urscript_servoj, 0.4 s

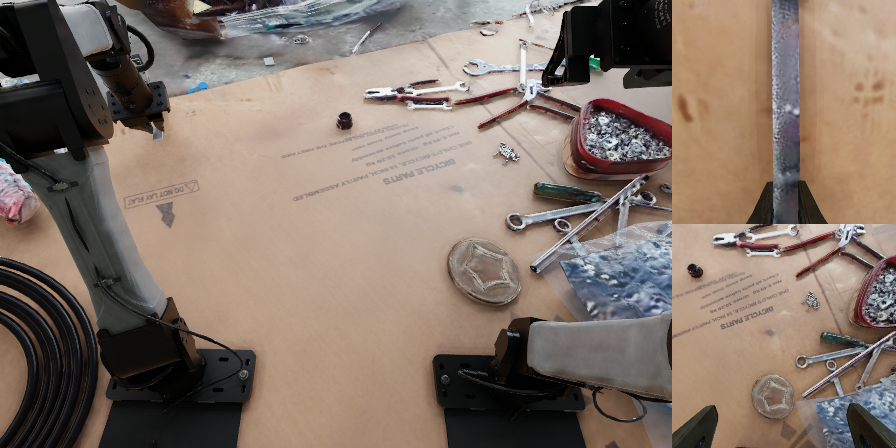R joints -12 76 98 -84 -7 -12, 270 -265 307, 48 2 -88, 3 -100 -1, 92. L joints 19 130 106 -51 0 0, 470 396 36, 23 8 -97, 34 -94 0, 18. Camera -78 11 549, 53 1 -85, 2 -100 0
servoj([-0.2079, 1.3218, 1.7033, -1.4696, -0.1218, -0.2032]) # right
rq_move(0) # right
servoj([0.3373, 2.2733, 1.8481, -0.8968, -0.0013, -0.0025]) # left
rq_move(206) # left

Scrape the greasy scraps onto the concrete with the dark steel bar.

servoj([0.3368, 2.5420, 2.3583, -1.1621, -0.0019, -0.0028]) # left
rq_move(255) # left
